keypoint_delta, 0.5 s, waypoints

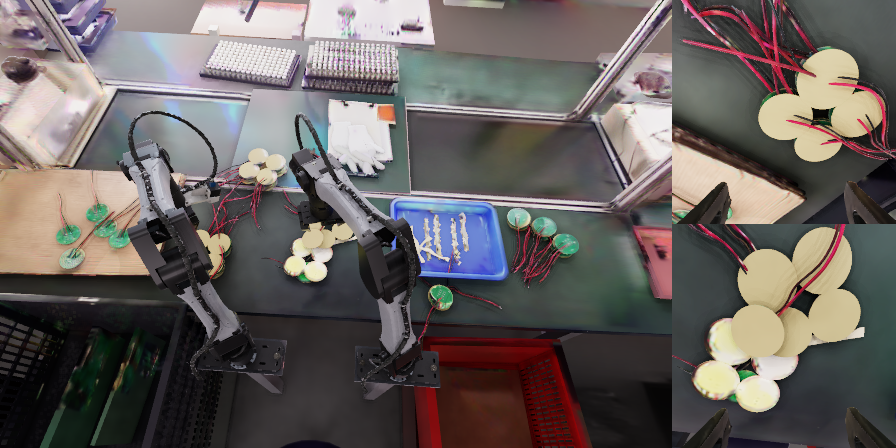R -16 840 481, 3 100 6, 98 -4 19, 76. L -376 834 483, 1 100 -1, 55 -1 -84, 75. Camera 964, 2 87 50, 100 -2 0

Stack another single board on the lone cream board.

R450501519505504493513496494 L500500500502500496497500504
